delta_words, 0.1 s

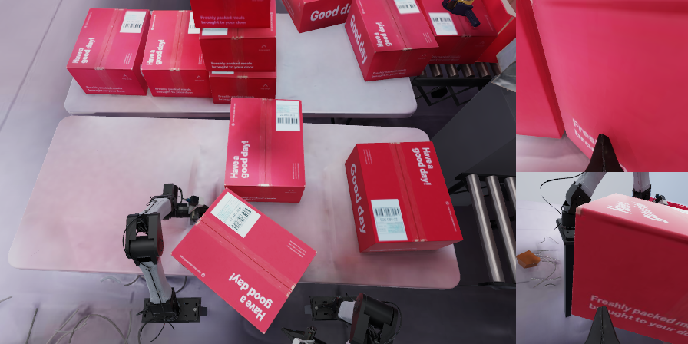R 97 1135 -50, -87 17 46, 43 -19 88, 0. L -170 1165 372, 98 19 6, 7 -4 -100, 0. Camera 1248, 1 91 42, 100 -1 0

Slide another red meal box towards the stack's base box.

R right 0 tipaway 0 L right 25 up 7 near 26 tipnear 5 cw 4 tipright 3
